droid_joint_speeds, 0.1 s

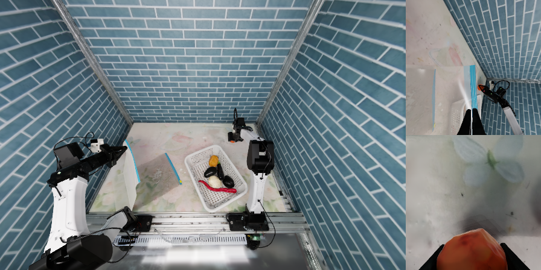R joints -1 129 100 -33 -2 -1, 541 -307 37, 46 3 -89, 1 -100 -3, 60. L joints 33 58 58 -42 54 -42, 286 325 285, 80 -45 -40, 24 -37 90, 3. Camera -57 -61 801, 64 -1 -77, -1 -100 1

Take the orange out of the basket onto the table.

[0.01, -0.02, -0.04, 0.04, 0.03, 0.00, 0.79, 0.00, 0.00, 0.00, 0.00, 0.00, 0.00, 1.00]
